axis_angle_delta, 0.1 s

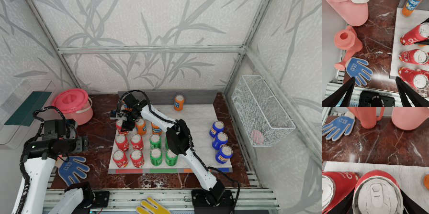R 370 172 112, -2 64 -77, 100 5 2, 66. L 199 335 215, 49 7 -87, 15 -99 0, 83. Camera -130 -57 877, 64 0 -77, -1 -100 -1

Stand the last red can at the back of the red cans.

right position: -0.3 -0.1 -2.9; rotation: -0.94 0.31 0.12 4.1; gripper: 5.0
left rotation: -0.14 0.99 -0.05 0.1; gripper: 8.4
